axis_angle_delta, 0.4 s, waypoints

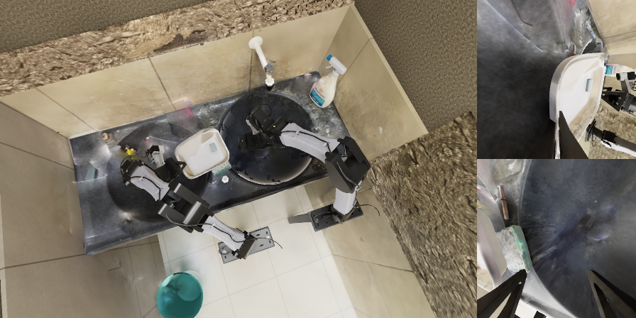R 368 52 58, 17 35 -92, -4 -93 -37, 91. L 372 337 69, 32 -67 -68, 12 -68 72, 3. Camera 69 201 1025, 26 -9 -96, -31 -95 0

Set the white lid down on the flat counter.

right position: -0.4 -4.0 2.9; rotation: 0.92 -0.35 -0.17 9.6; gripper: 9.2
left position: 1.6 -4.5 0.7; rotation: 0.29 -0.31 -0.91 4.6; gripper: 0.0
